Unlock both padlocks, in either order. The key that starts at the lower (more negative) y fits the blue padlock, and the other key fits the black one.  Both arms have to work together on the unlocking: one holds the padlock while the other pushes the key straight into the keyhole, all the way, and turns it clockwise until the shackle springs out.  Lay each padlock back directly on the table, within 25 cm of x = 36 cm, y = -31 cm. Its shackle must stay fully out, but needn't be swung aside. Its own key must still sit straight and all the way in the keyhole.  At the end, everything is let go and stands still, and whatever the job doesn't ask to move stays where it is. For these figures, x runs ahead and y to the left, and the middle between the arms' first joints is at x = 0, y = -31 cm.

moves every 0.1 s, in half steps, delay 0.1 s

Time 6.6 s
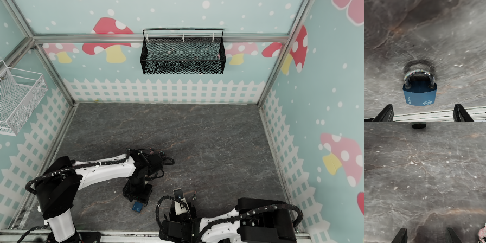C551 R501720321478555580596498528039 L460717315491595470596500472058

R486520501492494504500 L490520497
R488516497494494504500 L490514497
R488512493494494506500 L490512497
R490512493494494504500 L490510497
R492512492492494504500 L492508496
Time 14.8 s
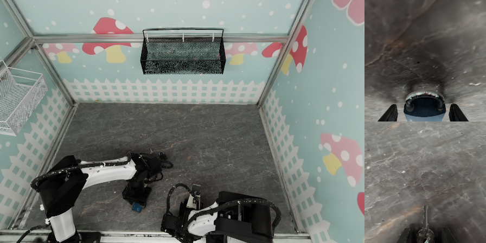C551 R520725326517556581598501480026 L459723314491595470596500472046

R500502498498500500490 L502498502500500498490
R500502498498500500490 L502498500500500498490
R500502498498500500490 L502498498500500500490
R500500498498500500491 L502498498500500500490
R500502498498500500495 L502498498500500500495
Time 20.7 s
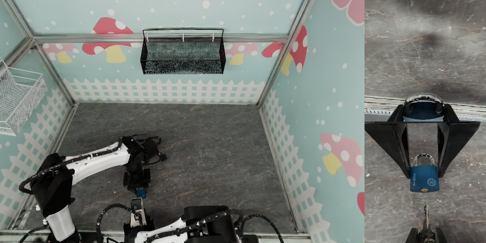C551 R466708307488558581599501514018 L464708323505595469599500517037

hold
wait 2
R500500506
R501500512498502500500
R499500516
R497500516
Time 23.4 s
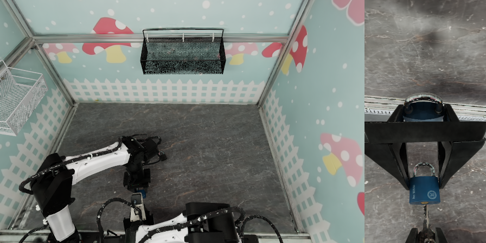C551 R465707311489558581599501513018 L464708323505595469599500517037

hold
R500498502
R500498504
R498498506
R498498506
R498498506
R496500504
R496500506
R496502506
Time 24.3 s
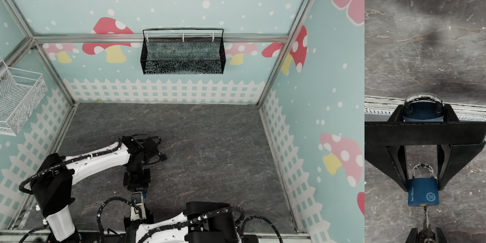C551 R466708312489558581599501513018 L464708323505595469599500517037

R496502506
R496500506
R496500506
R498498506
R498498506
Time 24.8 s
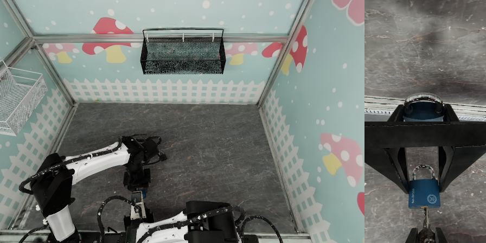C551 R465708313489558581599501513018 L464708323505595469599500517037

R498498504
R498498504
R498498504
hold
hold
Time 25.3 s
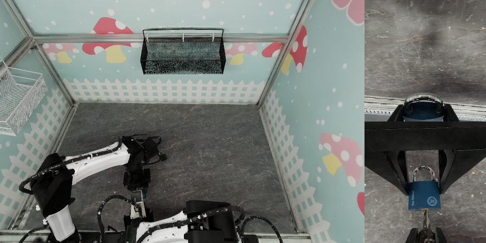C551 R465708313489558581599501513018 L464708323505595469599500517037

hold
hold
R498498508500500500490
R499500514
R499500514
R499498516
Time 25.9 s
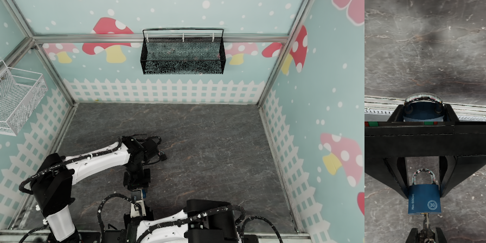C551 R465708315489558581599501513017 L464708323505595469599500517037

R499498516
R499498514
R499500514
R497498514504500500490
R497498510506500502490
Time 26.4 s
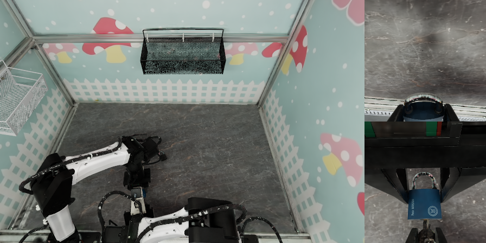C551 R465708316489559580599500514017 L464708323505595470599500517037

R496498506508500502490 L500500496
R496498506508502504490 L500498496
R496498506508502502490 L502498496
R498498506506502502490 L502498496
R498498506506502502490 L502498496
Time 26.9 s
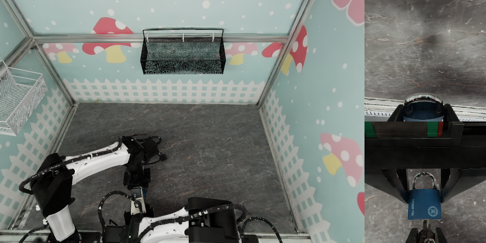C551 R465708317488558580599501514017 L464708323504595470599501516037

R498498506506502502490 L502498496
R498496506506502502490 L502498496
R498498506506502502490 L502500496
R498498504
hold
hold
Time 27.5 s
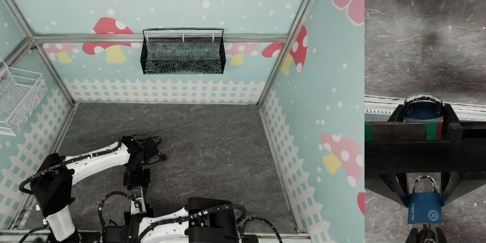C551 R465708317488557581599501514017 L464708323505595469599501517037

hold
hold
hold
hold
hold
hold
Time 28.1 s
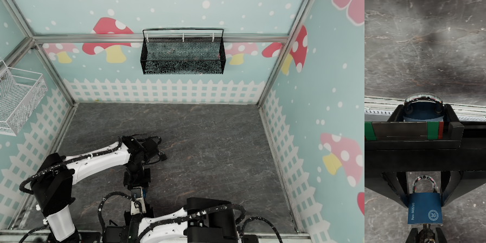C551 R465708317488556582599500514017 L464708323505595469599500517037

hold
R498498502497500516490
R500498506492500531490
R500496504488500543490
R498494502485498549490 L498496494
R494494500483496553490 L494496494
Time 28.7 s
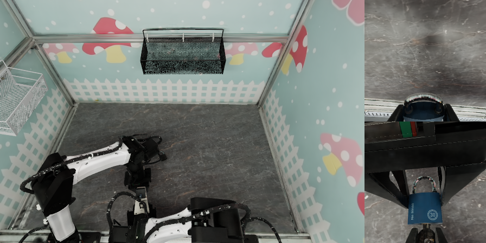C551 R466709318482554582598513513017 L465708324506595470599499517037

R492494500483496555490 L492496494
R490494501483496555490 L492496494
R488494503483496555490 L492496494
R488492503483496557490 L492496494
R488492503483494557490 L492498494
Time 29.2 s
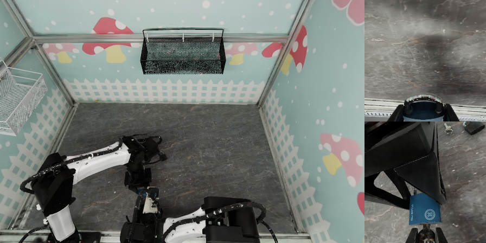C551 R466709318465549580589543512017 L465708324506595470599499517037

R488492503483494557490 L492496494
R488492503483494557490 L492496494
R488492503486494543490 L492496494
R488490501489494527490 L494496494
R488490503491494515490 L494498494
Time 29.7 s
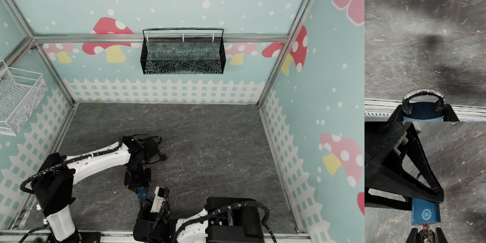C551 R466709318450541576572569510017 L464708323505595469599500517037

R492492504492496508490 L498498496
R494492506494496506490
R496494506496496506490
R496494504496496506490
R498494504 L504498498
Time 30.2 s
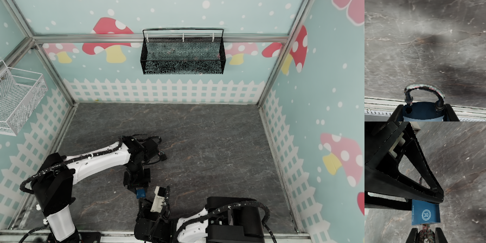C551 R465708318448541575569572509017 L463708323504595470599501517037

R498494502 L504498496
R498494502 L504500496
R498496502 L504500496
R498496502 L504502496
R498496500 L504502496
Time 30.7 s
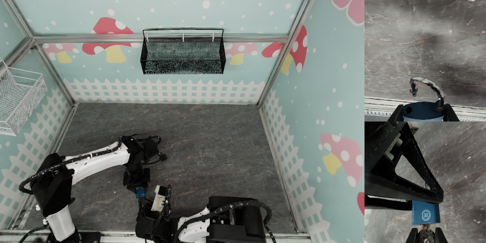C551 R465708318447541574568572509017 L463708324504595470599501517037

R498496500 L504502496
L504502496
L504502496
L504502496
L504500496
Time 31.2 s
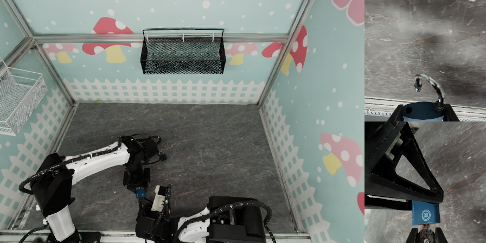C551 R465708318447542574569572509017 L463708324504595470599501517037

R498496502 L504500496
L504500498
L504500498
L504500498
R500496502 L504500498
L504500498
L504500496
L504500498
L504500498
R500496502500502500523 L504500498
R500496502500502500523 L504500498
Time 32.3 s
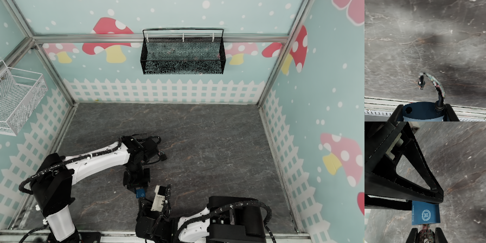C551 R465708318447541574569572509023 L463708323504595469599501517037

R498498500500500500516 L504500502
R493504488 L501502520510500499500
R487508477496490498500 L502506538518500499500
R487508479496492498500 L502508540518500499500
R492504462496492498500 L502508536518500499500
